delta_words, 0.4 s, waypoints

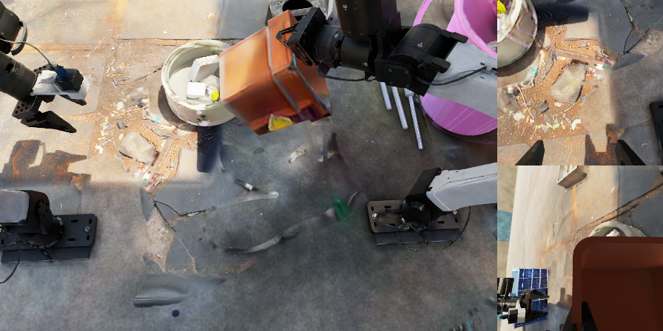R 67 493 470, -65 47 60, 58 82 -1, 5. L -339 609 376, 51 86 -7, -12 0 -99, 62. Camera 781, 1 92 40, 100 -1 0

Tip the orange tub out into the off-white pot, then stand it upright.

R right 19 down 7 near 58 tipaway 5 ccw 4 tipright 19 close 5 L close 1
